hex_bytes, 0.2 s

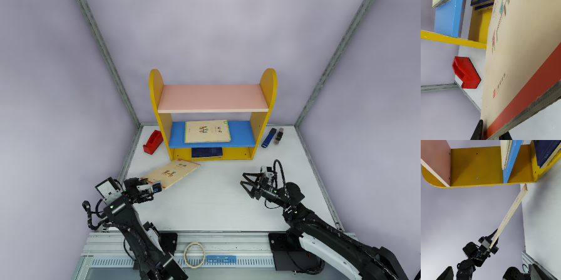R 153 669 331, -85 2 53, 1 100 -3, 69. L -284 701 337, 18 58 79, 21 77 -61, 13. Camera 894, 1 77 64, 100 -1 0

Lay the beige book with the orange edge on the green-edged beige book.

8008008008008008003B58DF7DB8A082693588BFFF
